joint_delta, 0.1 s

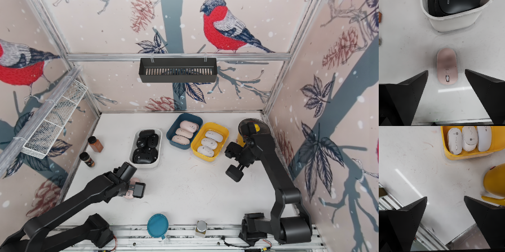R joints -51 75 67 -73 -7 -47, 240 -271 166, 16 13 -98, 77 -63 4, 76. L joints 16 57 32 -47 -16 -23, 188 233 73, 41 5 -91, -14 -98 -11, 74. Camera -135 -55 878, 65 0 -76, -1 -100 0

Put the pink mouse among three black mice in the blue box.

R439456475446489455501 L499500500500500500499
